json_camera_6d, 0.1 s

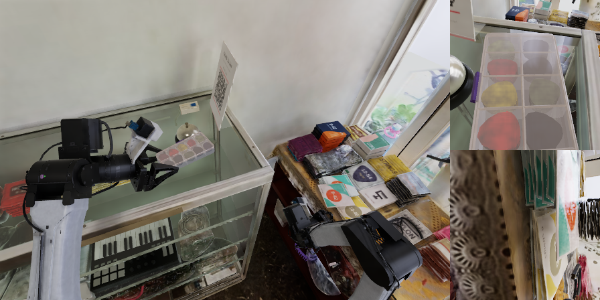R 388 264 879, 75 -12 65, 44 -65 -63, 53. L -138 30 552, 76 -6 65, 55 59 -59, 59. Camera 862, 0 -69 -73
{"right": {"position": [0.388, 0.264, 0.879], "rotation": [-0.496, -0.754, 0.431, 0.437, -0.646, -0.626], "gripper": 0.053}, "left": {"position": [-0.138, 0.030, 0.552], "rotation": [0.349, -0.805, -0.480, 0.554, 0.591, -0.587], "gripper": 0.059}}

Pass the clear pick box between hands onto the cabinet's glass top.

{"right": {"position": [0.386, 0.239, 0.876], "rotation": [-0.542, -0.730, 0.416, 0.312, -0.634, -0.707], "gripper": 0.052}, "left": {"position": [-0.143, 0.032, 0.567], "rotation": [0.324, -0.800, -0.506, 0.476, 0.600, -0.643], "gripper": 0.018}}
